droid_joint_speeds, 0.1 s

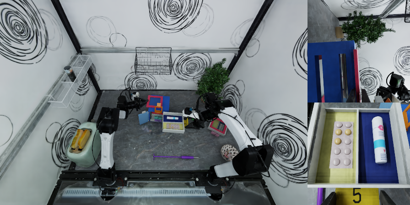R joints 8 84 80 -74 -43 -74, 261 -149 227, 5 68 -73, 100 -7 0, 56. L joints -5 133 75 65 70 -95, 501 103 146, 26 -97 2, -4 1 100, 6. Camera -126 52 888, 64 0 -77, 0 -100 1

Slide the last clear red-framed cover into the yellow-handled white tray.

[0.00, 0.00, 0.00, 0.00, 0.00, 0.00, 0.56, 0.00, -0.01, 0.03, -0.02, 0.00, 0.02, 0.84]
